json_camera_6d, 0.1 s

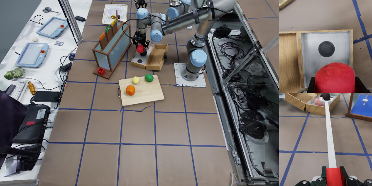R 16 -864 1534, -1 100 7, -100 0 -6, 25. L 9 -373 1213, -3 49 87, -93 -32 15, 62. Camera 1017, 4 -48 -87
{"right": {"position": [0.016, -0.864, 1.534], "rotation": [0.061, 0.074, -0.995, -0.998, -0.004, -0.061], "gripper": 0.025}, "left": {"position": [0.009, -0.373, 1.213], "rotation": [-0.355, 0.811, -0.464, -0.934, -0.324, 0.147], "gripper": 0.062}}

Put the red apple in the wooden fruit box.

{"right": {"position": [0.016, -0.864, 1.534], "rotation": [0.062, 0.074, -0.995, -0.998, -0.002, -0.062], "gripper": 0.001}, "left": {"position": [0.006, -0.320, 1.234], "rotation": [-0.354, 0.813, -0.463, -0.935, -0.325, 0.144], "gripper": 0.022}}
